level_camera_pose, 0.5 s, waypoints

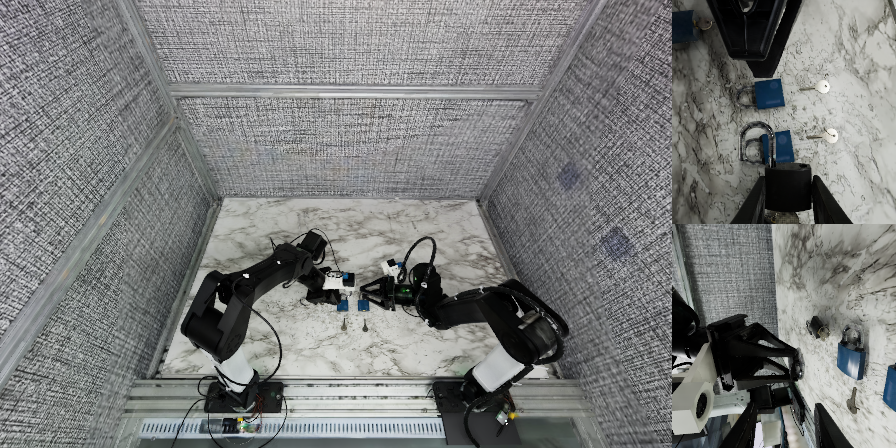R 93 780 377, -95 24 17, 24 97 -4, 38. L 1 803 373, 56 82 -11, -15 -3 -99, 32. Camera 887, 0 77 64, 100 -1 0
R523695344405524517524597496038 L500701343556582489485497401032

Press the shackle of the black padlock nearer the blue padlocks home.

R522697345405525517524597493038 L503698344561579489483500402000
